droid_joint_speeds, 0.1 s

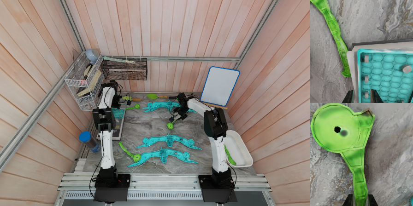R joints 19 131 104 -55 -13 -111, 432 -111 37, 4 26 -96, 74 63 21, 15. L joints 6 143 139 -80 3 102, 503 350 92, 11 -3 -99, -99 10 -12, 20. Camera -128 67 886, 65 -1 -76, 0 -100 1

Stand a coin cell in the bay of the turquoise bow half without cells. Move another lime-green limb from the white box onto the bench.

[-0.01, 0.02, -0.07, 0.10, -0.01, -0.02, 1.00, 0.02, 0.05, 0.08, -0.05, 0.02, 0.03, 0.77]
